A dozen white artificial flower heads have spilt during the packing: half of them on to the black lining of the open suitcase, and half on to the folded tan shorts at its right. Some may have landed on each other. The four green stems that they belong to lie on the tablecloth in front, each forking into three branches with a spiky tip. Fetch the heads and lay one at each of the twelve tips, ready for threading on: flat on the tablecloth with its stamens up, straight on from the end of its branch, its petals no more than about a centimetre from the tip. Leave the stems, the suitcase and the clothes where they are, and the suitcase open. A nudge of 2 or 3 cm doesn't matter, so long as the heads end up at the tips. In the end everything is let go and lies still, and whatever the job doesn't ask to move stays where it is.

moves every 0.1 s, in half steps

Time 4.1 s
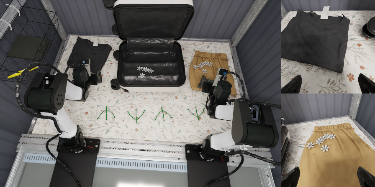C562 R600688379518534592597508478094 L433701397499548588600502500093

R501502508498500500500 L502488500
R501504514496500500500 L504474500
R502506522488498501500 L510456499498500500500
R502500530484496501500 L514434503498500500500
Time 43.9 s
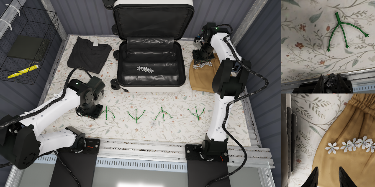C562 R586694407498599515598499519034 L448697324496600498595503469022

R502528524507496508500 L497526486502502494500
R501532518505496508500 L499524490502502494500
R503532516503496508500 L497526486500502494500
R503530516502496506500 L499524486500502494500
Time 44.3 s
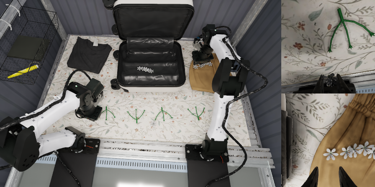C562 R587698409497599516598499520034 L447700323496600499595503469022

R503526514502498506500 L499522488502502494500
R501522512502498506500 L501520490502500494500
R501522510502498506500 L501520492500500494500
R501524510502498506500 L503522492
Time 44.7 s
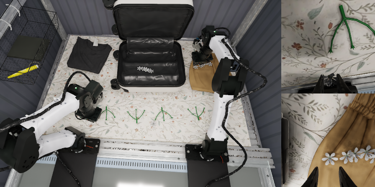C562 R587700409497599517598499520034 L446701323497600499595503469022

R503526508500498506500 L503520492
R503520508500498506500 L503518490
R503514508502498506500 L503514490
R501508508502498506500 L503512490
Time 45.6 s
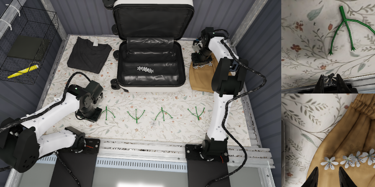C562 R587703410497599517598499520034 L446702323497600500595503469022

R500504504500498506500 L503510488
R500502506502498506500 L503510488
R500502506502498506500 L503510490
R500502506502498506500 L503510490
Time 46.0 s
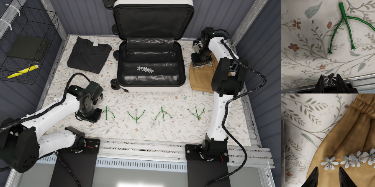C562 R587703410497599517598499520034 L446703322498600498595502469022

R500502506502498506500 L504504496
R500502506502496506500 L502502498
R500502506502496506500
R500502504502498506500
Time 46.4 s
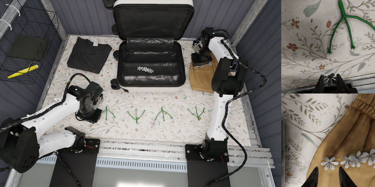C562 R587703410497599517598499520034 L446703322498600498595501469022

R500502504502498506500
R500502504500498506500
R500500506502498506500
R500498506502498506500
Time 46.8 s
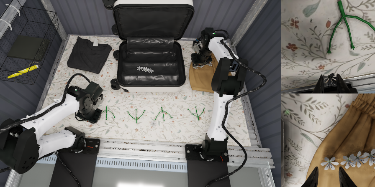C562 R587703410497599517598499520034 L446703322499600499595501468022

R500500506502498506500
R500500506502498506500
R500500506502498506500
R500498506502498506500
R500500506502498506500
R500500506502498506500
R498498506502498506500
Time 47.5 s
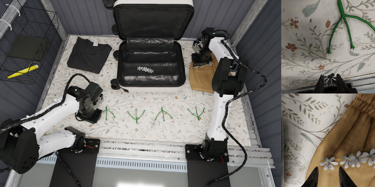C562 R587703410497599517598500520034 L446704322499600499595500468022

R498500506502498506500
R498500506502498506500
R498498506 L501510510504500498500
R498498506 L501518518508500497500
R498498506 L501528516506500498500
R498498506 L501532512
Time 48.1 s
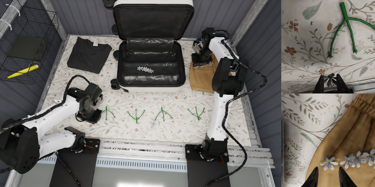C562 R587703410496599517598500520034 L446707323500600500595500469022

R498500506 L501532508
R498500506 L500530506500502500500
R498500506 L502524506
R496500504 L502522504
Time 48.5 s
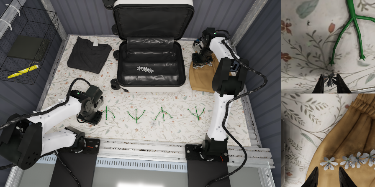C562 R587703410495598517598502521034 L446711322500600499595500469022

R496500504 L502516502500500500500
R498500504 L500514500
L500508502498500502514
L500504500498500502513
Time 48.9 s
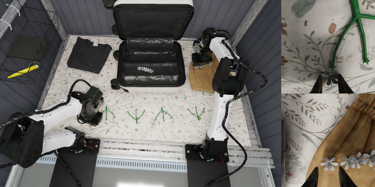C562 R587703410495598517598502521034 L445713322499600499595500469030

L500502502500500502508
hold
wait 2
L502488502
L502474504
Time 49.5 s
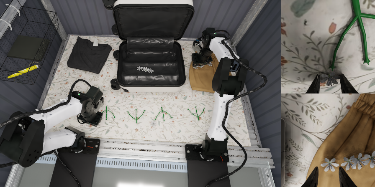C562 R587703410494598517598502521034 L445713322499600499595500468035

R500496502 L513452519500502500500
R500496502 L525432536502504498500
L536422554504508496500
R500496502 L536426552502512496500
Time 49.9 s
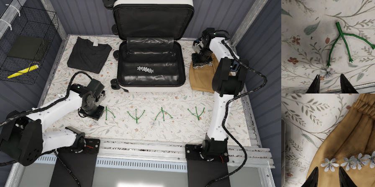C562 R587703410494598517598502521034 L449704329501600502594500467035

R500496502 L533434544500516496500
L537438545500522494500
L542438549501524492500
L546438553503526492500
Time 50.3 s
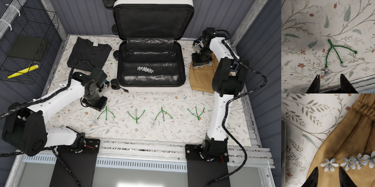C562 R587703410494598517598502521034 L454695338504600503591498459035

L537452539504522494500
L537452539503524492500
L539452545503526492500
L548444557505530490500
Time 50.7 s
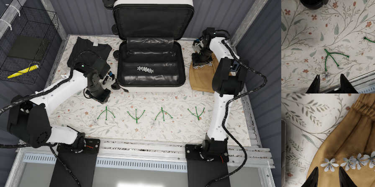C562 R587703410494598517598502521034 L460688345507600505586496450035

L542454549505526490500
L542456547505526490500
L544458549503528490500
L553450562507532487500
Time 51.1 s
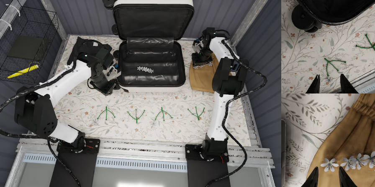C562 R587703410494598517598502521034 L466683354512599507580494440035

L544458551507528487500
L544462549507528487500
L546464553505530488500
L555460568507532485500
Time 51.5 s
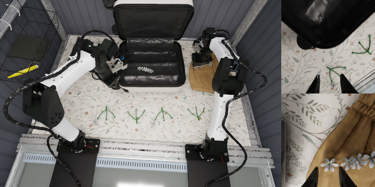C562 R587703410494598517598502521034 L472678362518598508571493429035

L544466555507526487500
L544472555507526487500
L546474557507528487500
L556474574509530485500
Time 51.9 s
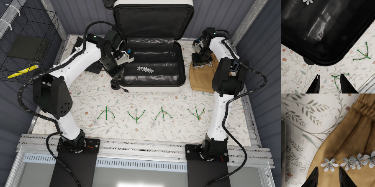C562 R587703410494598517598502521034 L479675372523597508561492421035

L544478559507524487500
L544486557507524487500
L548492559505526488500
L557496572507528485500
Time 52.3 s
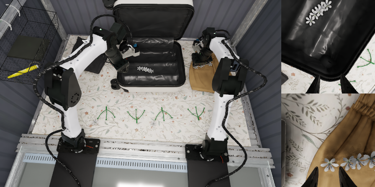C562 R587703410494598517598502521034 L486675382528596508551492414035

L546498557505522486500
R500504500 L542510551505522488500
R502506500 L544516553507522487500
R502510500498500500500 L553524568509522485500
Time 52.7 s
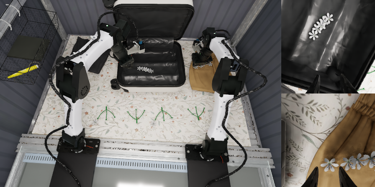C562 R587703410494598517598502521034 L492679390532595506542492410035

R502510500 L544520555507518487500
R502514500 L542528551507516487500
R500520498496500500500 L542534551507514487500
R500524498 L544536557509512487500
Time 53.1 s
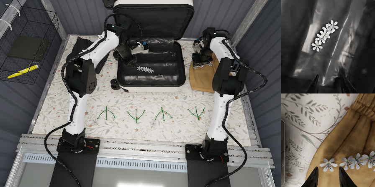C562 R588703410494598517598502521034 L496686397534594505536491407035

R500526498494500502500 L542546553507510489500
R500524500 L537544545507506489500
R500522500 L535534540507506489500
R498518498 L530514532507504489500
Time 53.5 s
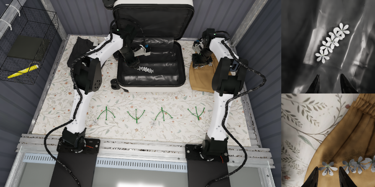C562 R588705411494598516598503521034 L499696401534594504535491407035

R498516498 L530510528507504489500
R496516498 L528508524507504489500
R498518498496500500500 L528510522507504489500
R496520496 L526512522505504492500
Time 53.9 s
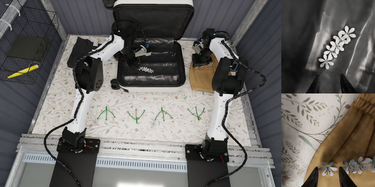C562 R588706411494599516598503521034 L500699404535593505535492407035

R496520498 L523510518505504492500
R498518496 L521510517503504492500
R498516498 L521508518505502492500
R496516498 L521510517505502492500
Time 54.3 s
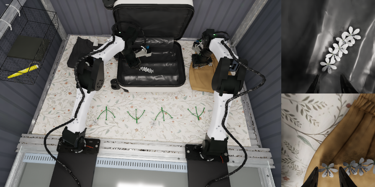C562 R588706410494599516598503521034 L501701405536593505535492407035

R496516498 L523510514503504492500
R498516498 L519508513503502492500
R498516498 L517506509502502494500
R496516498 L517500509502502494500
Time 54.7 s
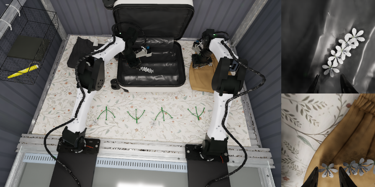C562 R588706411494599516598503521034 L501702406536593506535493406035

R498516498 L517498507502502494500
R498516498 L517498507502502494500
R498516496 L517496507502502494500
R498516496 L517496507502502494500
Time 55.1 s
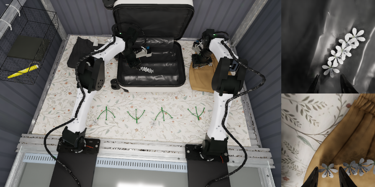C562 R588706411494599516598503521034 L501703406536593506535493406035

R496516498 L517496507502502494500
R496516496 L517496507502502494500
R498516496 L517496507502502494500
R498516496 L514494505502502494500
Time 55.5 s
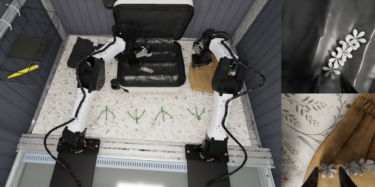C562 R588706411494599516598503521034 L502703406537593506534492406035

R498516496 L512494503502502494500
R498516496 L510494501
R498516496 L508496503
R498516496 L506496504
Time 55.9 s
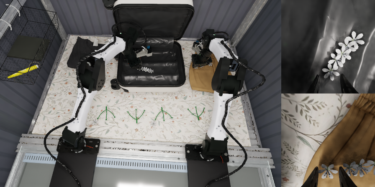C562 R588707411494599516598503521034 L503703406538592506534492406035

R498514496 L506496504
R498510496 L506496504
R498506496 L506496504
R498504496 L506496504
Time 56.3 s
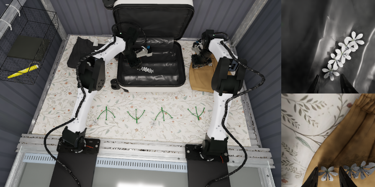C562 R588708411494599515598503521034 L503703406538592506534492406035

R498506496 L504496504
R498506494 L504496504
R498506494 L504498502
R498506494
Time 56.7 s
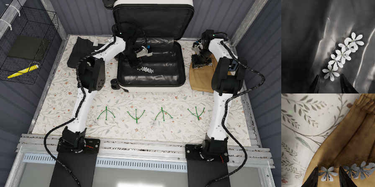C562 R588708411494599515598503521034 L503702406539592506534492406035

R500504494
R500504494
R500504494
R498504494
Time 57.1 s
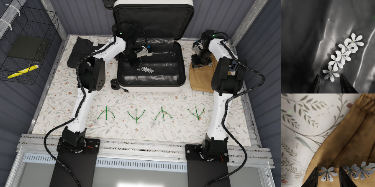C562 R588708411494599515598503521034 L503702407539592506534492406035

R500504494
R500504494
R500502496
R500502494
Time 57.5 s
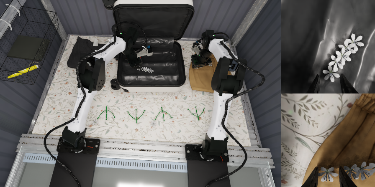C562 R588708411494599515598503521034 L503702407539592507534492406035

R500502494
R500502496
R500502496 L502506496
R502502494 L503512492498500502500
R502502496 L503522490
R502502496 L501530488494500504500
R500502494 L497534490492500505500
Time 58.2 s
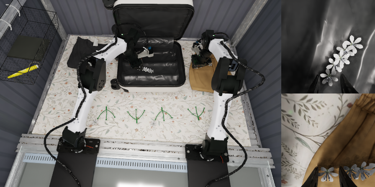C562 R588708411494599515598503521034 L505704406539592506532492406035

R500502496 L494532494494498504500
R500502496 L494530496494498504500
R500502496 L494522498
R500502496496500500495 L494520498
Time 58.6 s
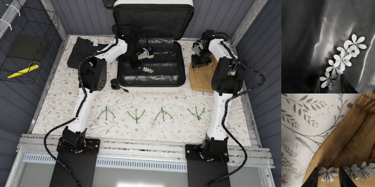C562 R588708411493599515598503521034 L505706406538592505532491406035

R500502496496500500495 L494518498
R502502498498500500494 L494518498
R500502498498500500494 L494518498
R500502498498500500494 L494518498
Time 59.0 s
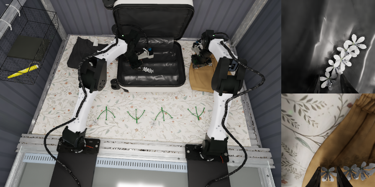C562 R588708411493599516598503521025 L505706406538592505532491406035

R500502498498500500494 L494518498
R500502498498500500494 L494518498
R500502498498500500494 L494518498
R500502498498500500495 L494518498
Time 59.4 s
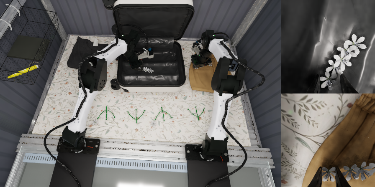C562 R588708411493599515598503521022 L505706406538592505532491406035

R500502498498500500495 L494518498
R500494500498500500507 L494516498
R500488500 L496516496
R502482500 L496516496
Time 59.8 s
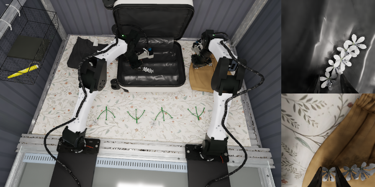C562 R588708411493599514598504520022 L505706406538592505532491406035

R500476502 L496516498
R500470504 L494516498
R501466508 L494516498
R503470508 L496516496
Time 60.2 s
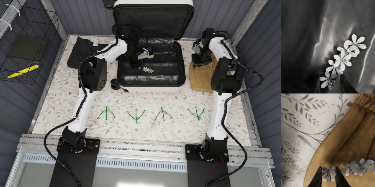C562 R588706411493599513598504520022 L505706406538592505532491406035

R503478508 L496516496
R500484506 L496516496
R501484508 L494516498
R501484510 L496516498
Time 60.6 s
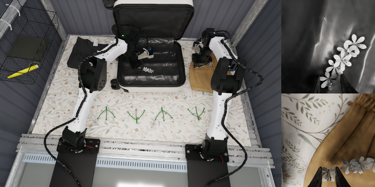C562 R588706410493599512598504520022 L505706406538592505532491406035

R501482510506500500500 L496516498
R501482510506500500500 L496516498
R501482510506500500500 L494516498
R501482510506500500500 L494516498
R501482512506500500500 L496516496
R501482512506500500500 L496516496
R501484510506500500500 L496516496
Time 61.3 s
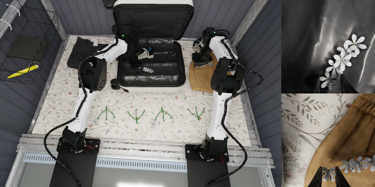C562 R588705411493599513598504520022 L505706406538592505532491406035

R500490506 L496516498
R500490506 L496516498
R500492506 L494516498
R500492506 L494516498
R500490506 L496516498
R500490506 L496516496
R500492506 L496516496
R500492506 L496516498
R502490506 L496516498
R502492506 L496516498
R500490506 L494516498
R500492506 L496516498
R500490506 L496516496
R500492506 L496516496
R500490506 L494520498
R500490506 L494522498
R500490506 L496524498
R500492506 L496526496
R500492504 L496528496
R500492506 L496528496
R502492506 L496528498496498502495
R502492506 L494528498496498502495
R500492504 L494528496496498502494
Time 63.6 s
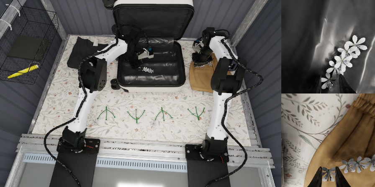C562 R588705411493599513598504520022 L505706406539592505532492406029

R500492504 L494528494496500504494
R500490506 L493528492496500504494
R500492506 L493526490494500504494
R500492506 L491526491494498504494
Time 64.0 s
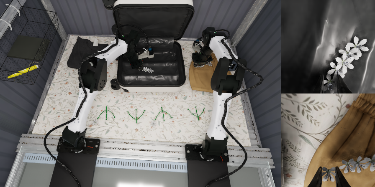C562 R588705411493599513598504520022 L505706407540592506532492406022

R500492504 L491526491494498504494
R500490506 L489524491494498504494
R500492506 L489524489494500504495
R500492504 L487526489494500506495
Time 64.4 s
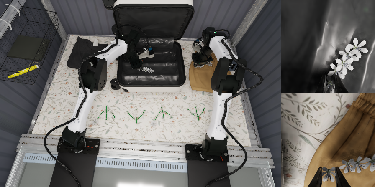C562 R588705411493599513598504520022 L506706407541591506532492406016

R500492506 L487526487495500508500
R502492504 L487526487495498508500
R502492504 L485526487493498509500
R502492506 L483526487493498509500
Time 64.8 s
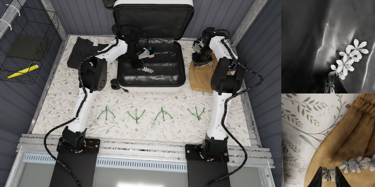C562 R588705411493599513598504520022 L506706407541591506532492406014

R500490506 L483526485493498509500
R500492506 L487496489493498509500
R500492504 L491468493493498509500
R500492504 L491470493493498509500
R500492506 L489470493495498508500
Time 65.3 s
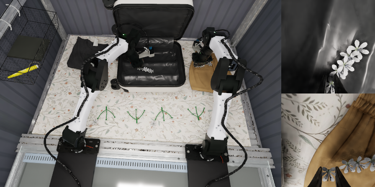C562 R588705411493599513598504520022 L506706407540592504533490406014

R500492506 L489474491498498506500
R500492504 L494474494
R500492504 L496474496
R500492506 L496474496
